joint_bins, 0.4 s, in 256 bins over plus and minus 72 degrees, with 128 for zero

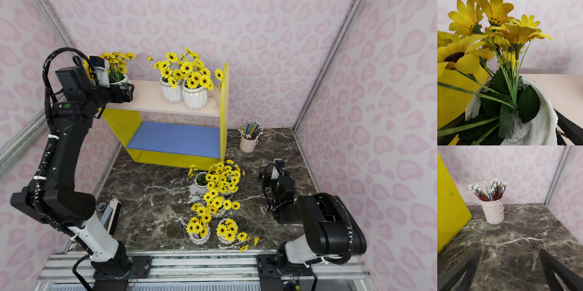R joints -2 90 14 63 0 0, 374 -314 112, 97 -2 -25, -2 -100 -1, 94. L joints 5 107 124 -32 10 4, 549 324 450, 96 -9 -26, -10 -100 -1, 93. Camera -44 -56 799, 64 -1 -77, -1 -100 0

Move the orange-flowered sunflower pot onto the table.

128 128 128 128 128 128 255 128 128 128 128 128 128 255
